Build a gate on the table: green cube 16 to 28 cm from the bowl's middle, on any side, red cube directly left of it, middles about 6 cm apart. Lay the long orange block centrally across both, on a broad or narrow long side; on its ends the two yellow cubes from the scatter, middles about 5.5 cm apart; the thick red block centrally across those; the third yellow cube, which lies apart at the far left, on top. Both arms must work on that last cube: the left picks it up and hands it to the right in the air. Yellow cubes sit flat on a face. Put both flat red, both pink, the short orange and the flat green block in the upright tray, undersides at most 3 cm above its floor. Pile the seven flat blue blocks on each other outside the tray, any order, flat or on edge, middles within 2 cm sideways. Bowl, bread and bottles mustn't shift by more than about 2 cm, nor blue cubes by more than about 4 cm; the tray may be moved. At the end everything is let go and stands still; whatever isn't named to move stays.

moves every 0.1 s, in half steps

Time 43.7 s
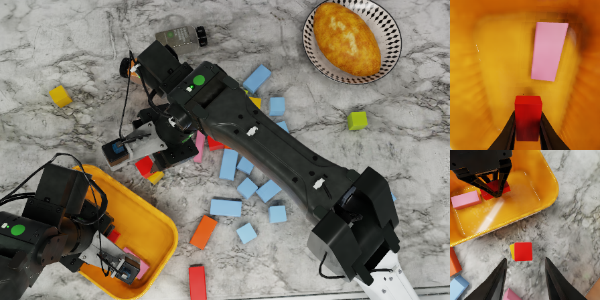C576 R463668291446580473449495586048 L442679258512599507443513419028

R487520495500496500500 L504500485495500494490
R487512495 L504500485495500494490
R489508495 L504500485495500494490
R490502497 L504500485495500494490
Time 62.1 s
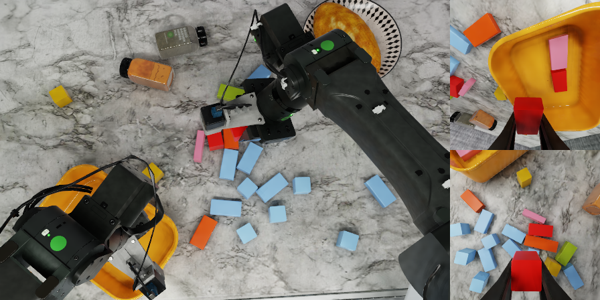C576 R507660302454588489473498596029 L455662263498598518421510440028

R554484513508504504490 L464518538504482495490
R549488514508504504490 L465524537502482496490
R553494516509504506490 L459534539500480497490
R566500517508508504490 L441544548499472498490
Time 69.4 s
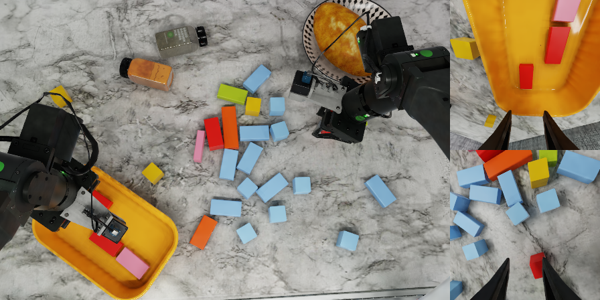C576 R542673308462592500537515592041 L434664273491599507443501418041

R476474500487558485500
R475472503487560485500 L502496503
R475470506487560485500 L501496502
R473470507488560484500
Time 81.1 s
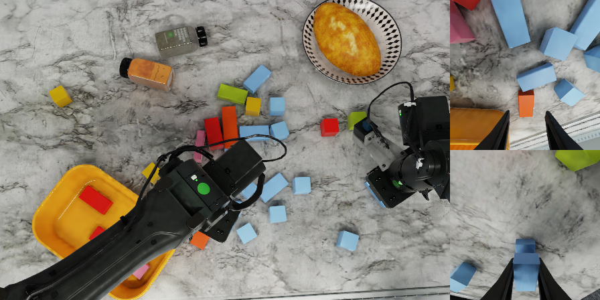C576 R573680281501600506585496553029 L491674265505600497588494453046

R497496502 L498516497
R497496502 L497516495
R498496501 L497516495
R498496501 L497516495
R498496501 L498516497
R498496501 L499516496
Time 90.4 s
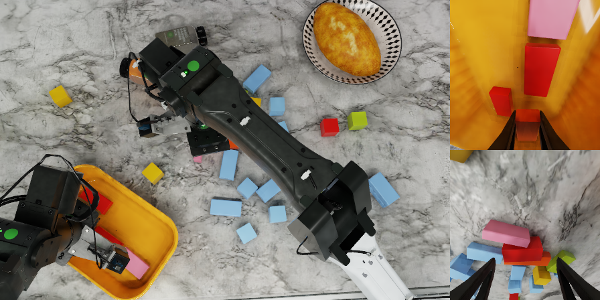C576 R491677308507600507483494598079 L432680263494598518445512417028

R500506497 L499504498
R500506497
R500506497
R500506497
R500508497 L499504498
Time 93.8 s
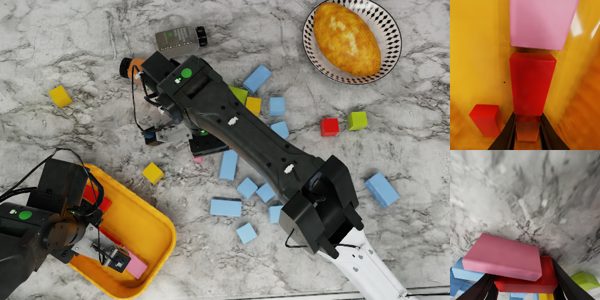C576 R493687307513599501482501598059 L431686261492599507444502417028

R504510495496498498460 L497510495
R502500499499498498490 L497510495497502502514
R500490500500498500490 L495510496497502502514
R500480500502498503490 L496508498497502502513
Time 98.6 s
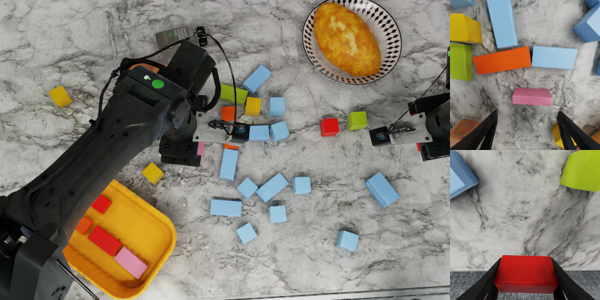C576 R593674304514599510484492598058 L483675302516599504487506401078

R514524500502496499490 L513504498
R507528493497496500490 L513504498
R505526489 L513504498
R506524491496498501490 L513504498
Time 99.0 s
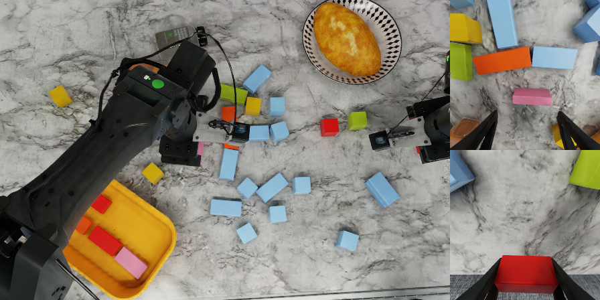C576 R593677303514599510482493598058 L483675302516599504487507401078

R506522491 L513504498
R507522490496500501490 L512504499
R505524487 L507504500
R505518489 L504502502
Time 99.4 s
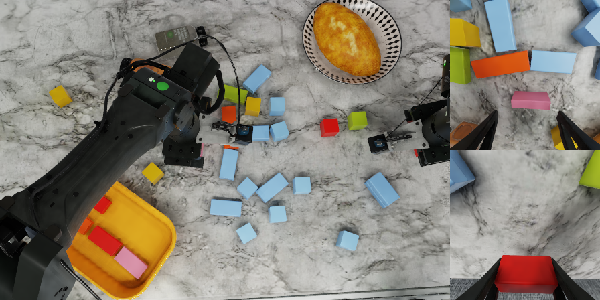C576 R593680302514599508482494598058 L485676301516599504487506401078

R504512492
R505506497
R505506497
R504506495
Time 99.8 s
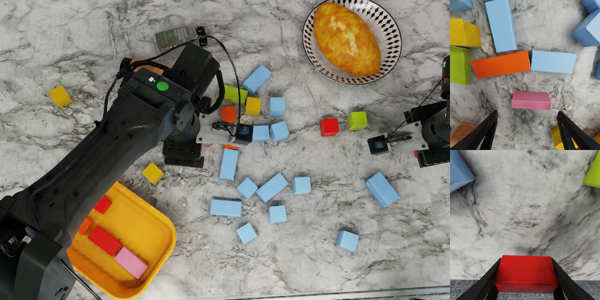C576 R594680302514599509482494598058 L485676301516599504487506401078

R502506496
R503506493
R504506495
R502504496
R502504496 L501496502
R502504496
R502504496
R502504496
R502504496 L501498502
R502502496
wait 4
R497510500496500501490 L502510499498500501500
R495520503 L505522497497500502500
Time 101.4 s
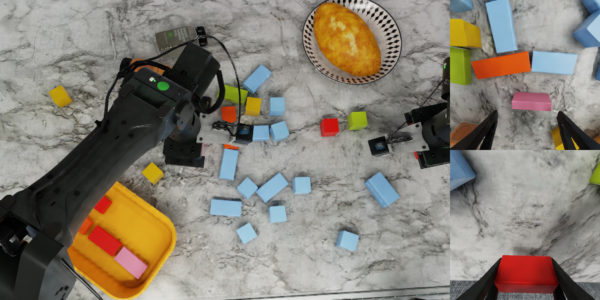C576 R594682301514599507482496598059 L485677301517599504488506401078

R496526501493498500490 L504534495494500505500
R496524501493498500490 L503542490492502506500
R496518501 L499538491492502506500
R497514500496500501490 L497532492494500505500
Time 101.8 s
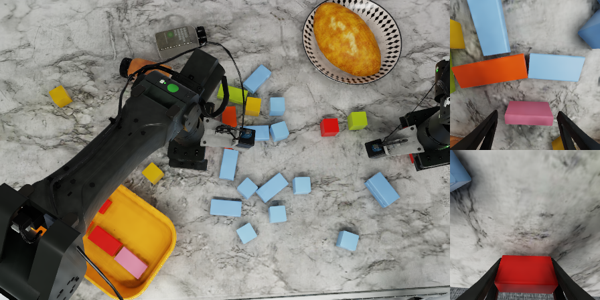C576 R594686300513599502482500598059 L486682300514599500487502401078

R498510501 L495524494494500505500
R498508501 L495522494494500505500
R497506502 L495518494495500503500
R497506502 L497514495
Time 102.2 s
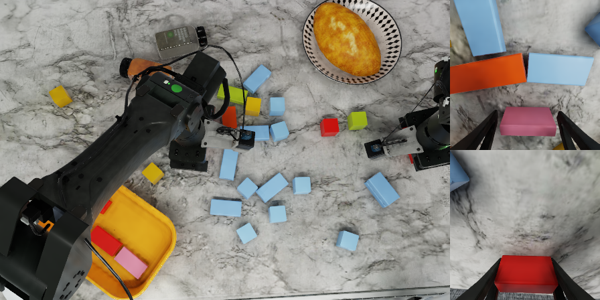C576 R594687300513599502482500598059 L486685300513599498487500401078

R497506502498498501520 L497508495497500502489
R497504502498500501520 L497508495497500502489
R497504502498500501518 L497506495497500502493
R497504502 L497506495
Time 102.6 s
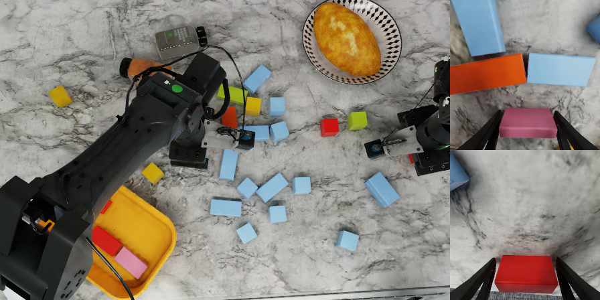C576 R594687300513599502482501598077 L486685300513599498487500401068

R497504502 L498504497
R497504502 L498504497
R497502502 L497504495498500501460
R497500502 L497504495498500501460
R497490502503500500500 L498496497500500500460
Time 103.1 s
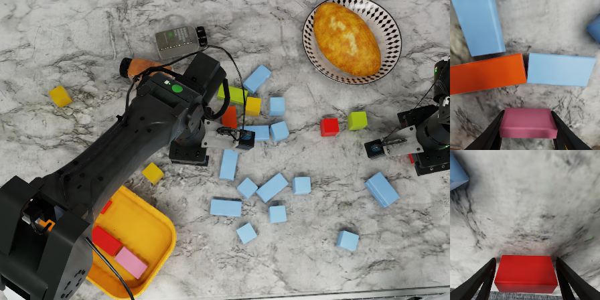C576 R594687300513599502482501598077 L486686300513599498487500401058

R497480500 L499488498500500500460
R497450495504500499500 L498478497502500499460
R496422491507500500500 L498468497503500498490
R497418492509500499500 L498468497
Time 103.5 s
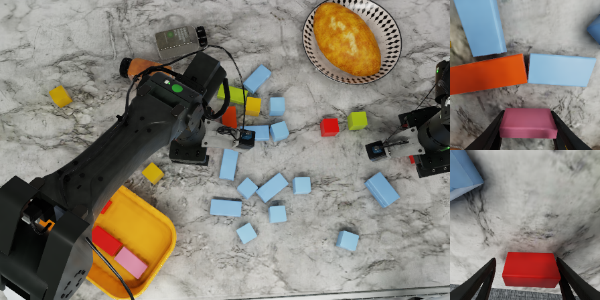C576 R594685299513599500482502598077 L486685300513599498487500401058

R481392501509500499500 L498434497509500496490
R466378504507500500500 L495400496514500492490
R441398510507502503500 L490394490516490491490
R422422512508506504500 L487404485513480491490
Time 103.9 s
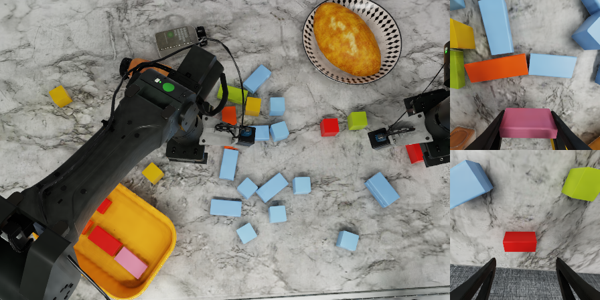C576 R590671302513599506480497598077 L486678300516599502488504401058

R414450507506510508500 L481432477508472494490
R410468508507512510471 L470458462500468497490
R409476511507514510471 L463466452497464500490
R411484513507514510485 L462460454502462499490
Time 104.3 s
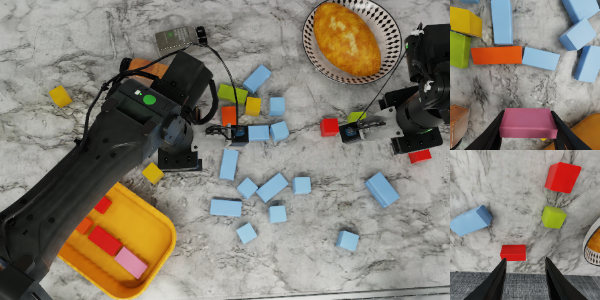C576 R574667304510599508481494598049 L482670295517598505504505400058

R408488512505516511500 L465452458505462497490
R408492512503516510500 L465450461506462498490
R408494512503516510500 L466456463506462498490
R408494512503514510500 L465464461504460499490
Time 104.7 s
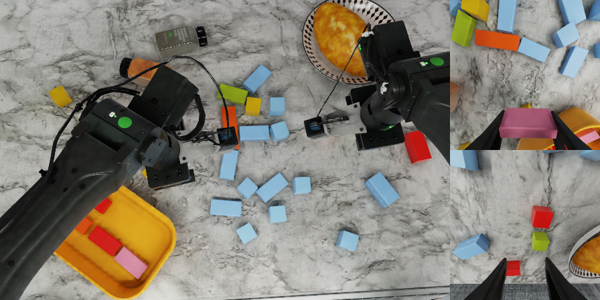C576 R560669305507599507485494599049 L478664288518598509522505403058

R408492509503514510500 L462470458504460499490
R408492509503514510500 L464472460504460499490
R408490509503514510500 L465474461505460497490
R405492509503514510500 L466476463506460495490
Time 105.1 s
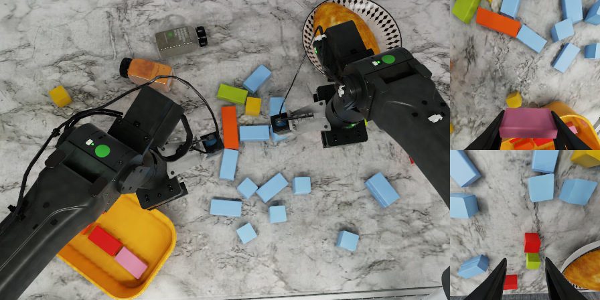C576 R546670306504600507488493599049 L474661281518598511540503408058

R407492508501514512500 L466480466506462495490
R407492508501514512500 L466484466506462495490
R407492508501514512500 L466488466506460495490
R407492508501514512500 L466492466506460495490
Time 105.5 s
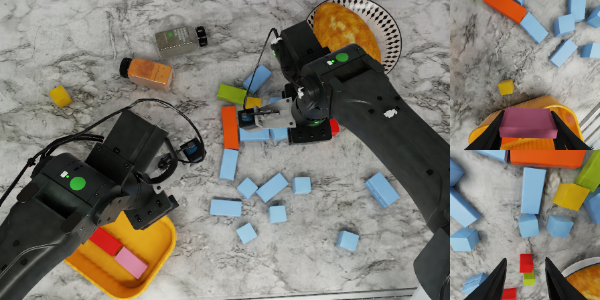C576 R533671308501600507491493599049 L470660275518597514554502416058

R405496512502514513500 L466494466507460493490
R406498513502514513500 L467496467507460493490
R407500515504514512500 L465498468508460494490
R430518509501512509500 L473502475509456491490
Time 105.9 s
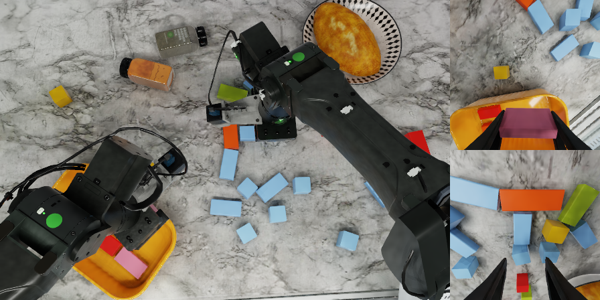C576 R518674310497600508495492600049 L465660268519596518570499429058

R451534501499510506500 L476506480511450487490
R473526500500508503500 L482532488510460490490
R484512504501506504500 L485550496508472494490
R487498502503504505500 L490558503509484499490
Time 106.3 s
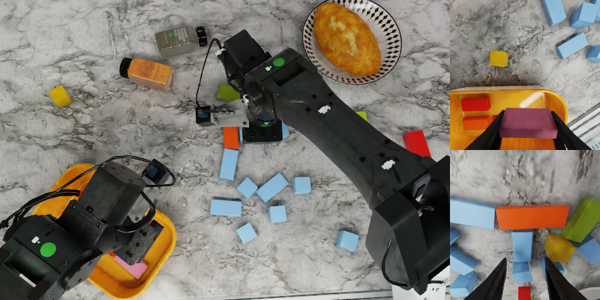C576 R514679310498600506498494600049 L463666263520596521581496441058

R488492501503502505500 L494542509510490500490
R490492500 L494532509508494501490
R490492500 L493526507507496503490
R492492499 L487530502502496506490
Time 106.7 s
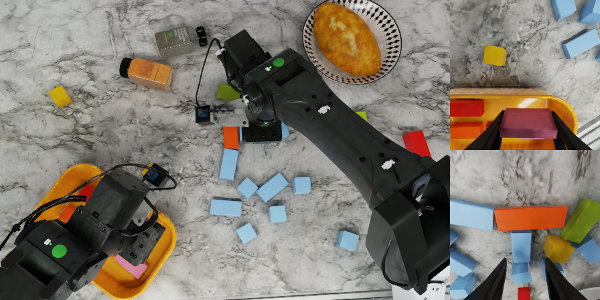C576 R514679310497600507498493600049 L463671263520596522582495443058

R492490499 L484530499500498507490
R492490499 L486526498500498507490
R492490499 L486524498502498506490
R492490499 L486522498502498506490
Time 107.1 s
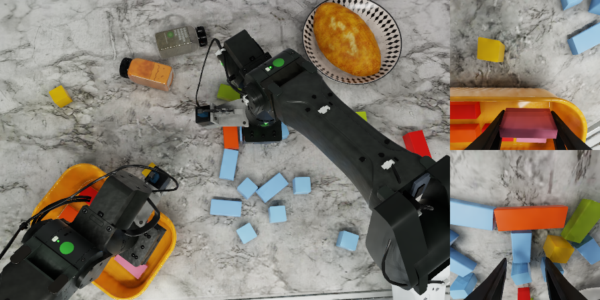C576 R514679310497600507498493600049 L462675262519596519583495444058

R490490500 L485524496500498507490
R490490500 L486520498500498507490
R492490499 L487516499502498506490
R490490500 L487510499503498505490
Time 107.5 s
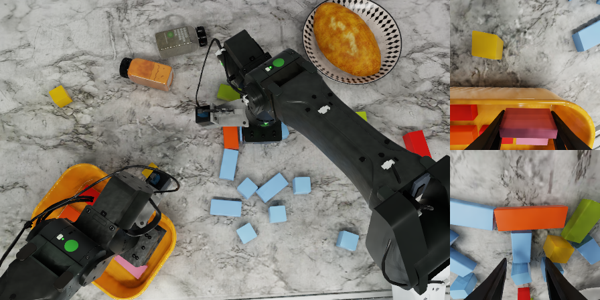C576 R514679310497600507498493600049 L462677261517597518583495444058

R492490499 L488508501503498505490
R492490499 L488508501503500505490
R492490499 L488506501503500505490
R492490499 L488506501503500505490
R490490500 L488506501503500505490
R492490499 L488508501503500505490
R492490499 L488506501503500505490
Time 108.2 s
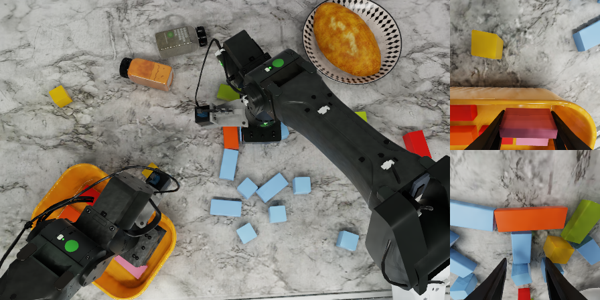C576 R514679310497600507498493600049 L462677261517597518583495444058

R493490500 L488506501503498505490
R494490499 L490504503503498505490
R494490499 L490504503503500505490
R494490499 L490504503503500505490
R494490499 L490504503503500505490
R494490499 L490504503503500505490
R496490501 L491504501
R496490501 L491504501
R498490501 L491504501
R498490501 L491504501
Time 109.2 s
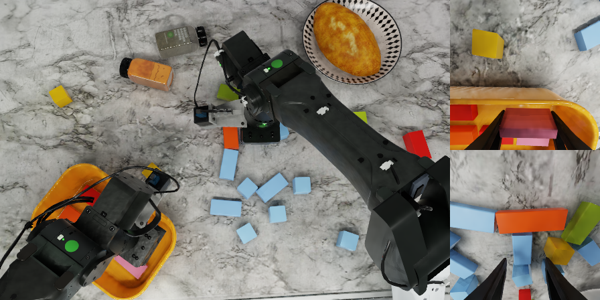C576 R513679310496600507499493600049 L462677261517597518583496444058

R498490501 L491504501
R498490501 L491504501
R498490501 L494502499
R498490501
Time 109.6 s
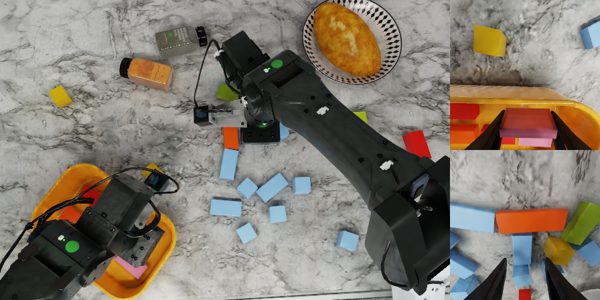C576 R513679310496600507499493600049 L461678261515597518583498445058

R498490501
R498492501
R498494501
hold
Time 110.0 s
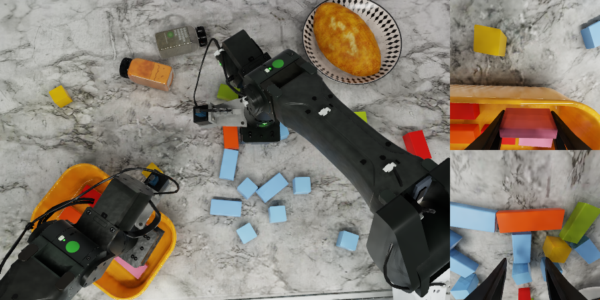C576 R513678310496600508499492600049 L460678261515597518583498445058

hold
L500496503
R502514499496500498500 L501506504
R503526498495502496500 L501516504497500502490
R505542497491502494500 L498526501494500505490
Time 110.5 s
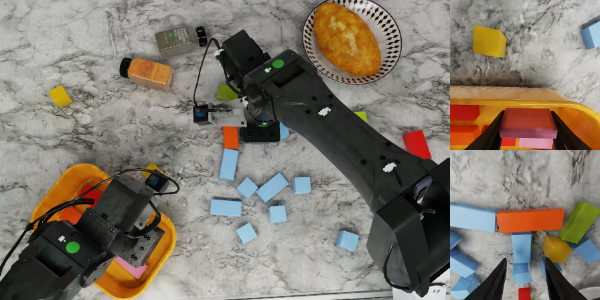C576 R513678310496600508499492600049 L461679261515597519583498444058

R507556493489500491500 L496532498489502508490
R509564491486500490500 L495530496489502508490
R510568490485500489500 L494526495490502507490
R509562491486500490500 L495518496494500505490
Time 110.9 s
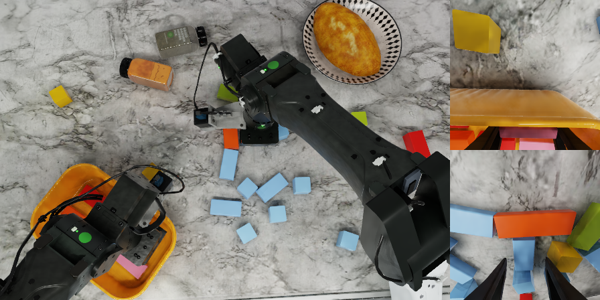C576 R513682309498600505499495600049 L460683261511598514582499443058

R509554491489500491500 L496514498495500503490
R507546493490500493500 L496512498495500503490
R507544493490500493500 L495510496495500503490
R507544493490500493500 L495510496495500503519
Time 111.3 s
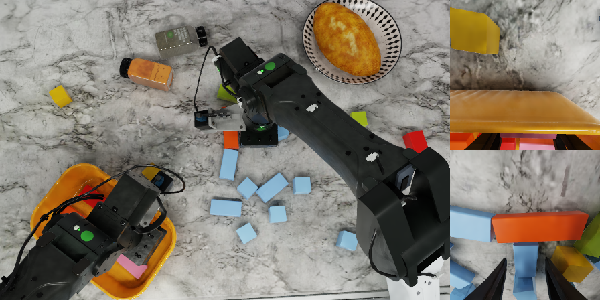C576 R514684309499600503499497600049 L460683261511598514582499443058

R507542493490500493500 L496508498495500503519
R505538494491500494489 L496506498497500502518
R505532494494500495489 L496504498
R506532495494500495460 L497496500500500500500
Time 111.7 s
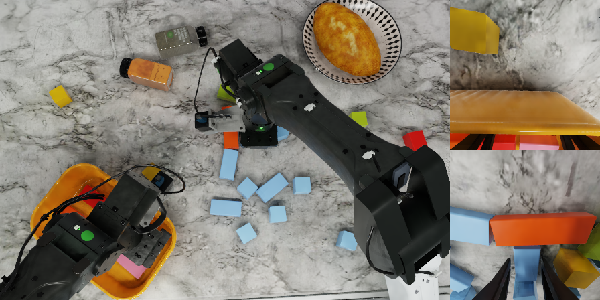C576 R514686308500600502499498600033 L460684261511598513582499443076

R506532495494500495462 L498490501502500499500
R505520497495500496473 L494474495505500497500
R503510498496500498473 L488458487506498495500
R505502497498500497473 L484436482498498501500
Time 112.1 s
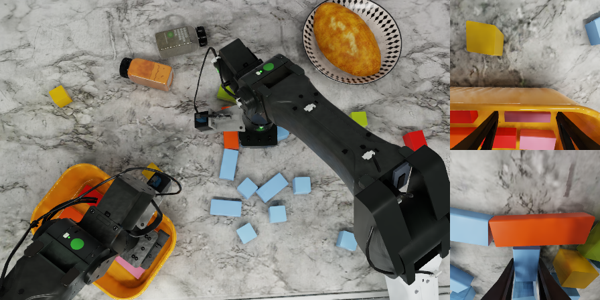C576 R514686309499600502499498600028 L460680261514598517582499443076

R505494497 L482424478489498508500
R506490495499500498490 L484432484484498512500
R509458491 L493432497489498508500
R509426489501500502490 L496440501490500507500
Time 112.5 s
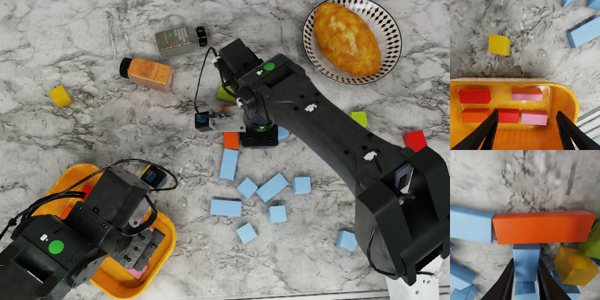C576 R514685308500600501499499600028 L460668261513598517582499443076

R516404488 L496460498490500507500
R518392494504500502490 L495480496492500506500
R521402495 L490498490489500505500
R536424492503512500490 L491502491492498506500
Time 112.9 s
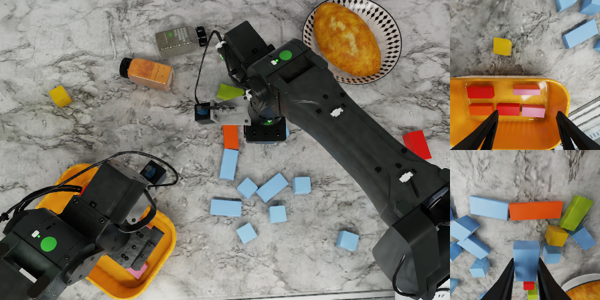C576 R515669307497600505499495600028 L460663261512598515582499442076

R549442489504524502490 L495502496494498505500
R572458480504538502490
R585468474502548503490
R588480471502548503490
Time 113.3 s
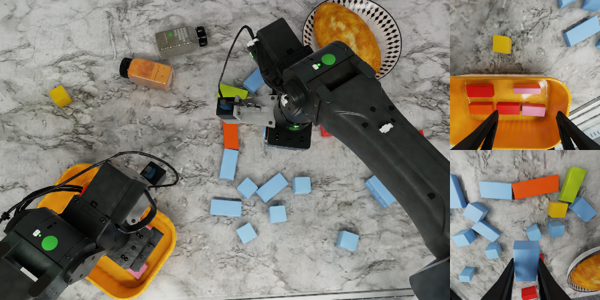C576 R525661302496600507516494598028 L460664260511598514582499442076

R584488477502548503490
R567494484504538502490
R564500483503538500490 L500496500
R570504481503538500490
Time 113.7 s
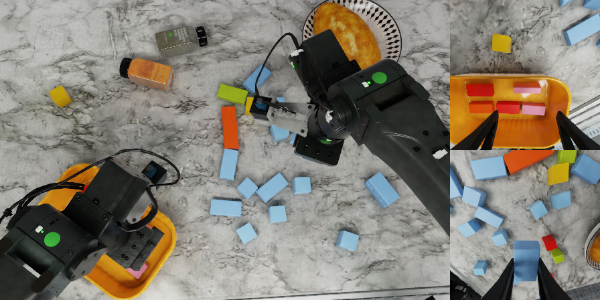C576 R535659297496600508534493594028 L460663260510599513582499442076

R564504483503536500490
R572506483504538502490
R573510482504538502490
R566514485503534500490
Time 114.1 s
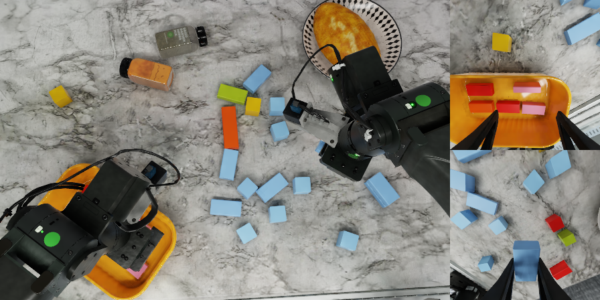C576 R548660291497599510553494585028 L460663260510599512582499443076

R567516484503534500490
R567520484504536502490
R566522482503532500490
R569522483503534500490
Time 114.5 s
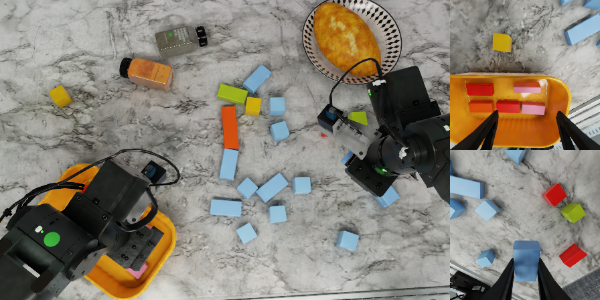C576 R559663286498599511567494574028 L460663260510599512582499443076

R569526483504534502490
R566528482503532500490
R560528484503532500490
R547526493503528500490
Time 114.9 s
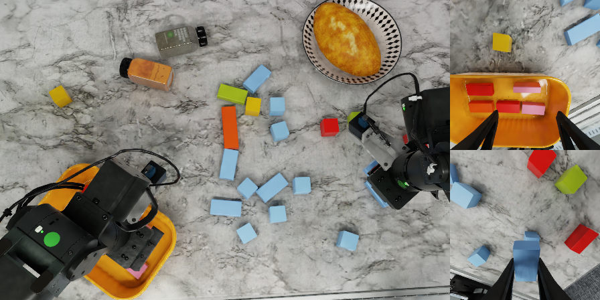C576 R568667281499599511579494561028 L460663260510599512582499443076

R541526495503526500490
R528518502503518500490
R518520502500510500490
R511522502497504500490
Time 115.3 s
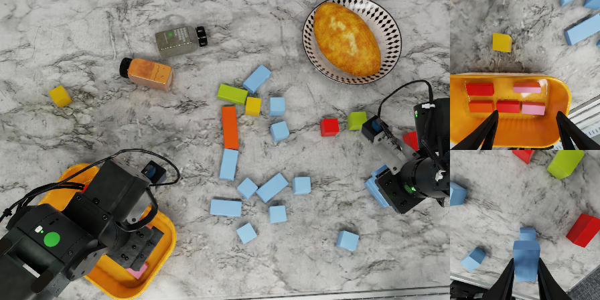C576 R572670280499599512584494555028 L460663260510599512582499443076

R512526499
R512526496494502499490
R510526497492502499490
R510526497492500499490
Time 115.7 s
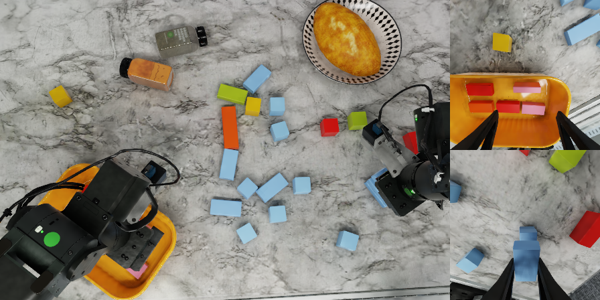C576 R573672279499599511584495554028 L460663260510599512582499443076

R510528497492500499490
R511526495492500499490
R510522497492500499490
R507516500494498499490
